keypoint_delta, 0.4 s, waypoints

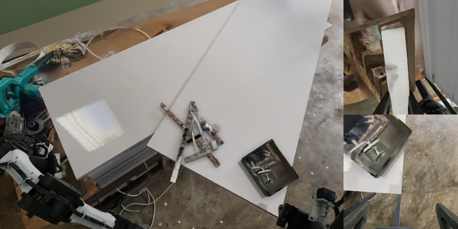R 376 649 27, 19 87 44, 90 2 -43, 94. L -489 833 208, 16 98 8, 93 -18 33, 23. Camera 970, 0 86 50, 100 0 0

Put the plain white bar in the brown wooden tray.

R500500500 L500562509491501494512498503
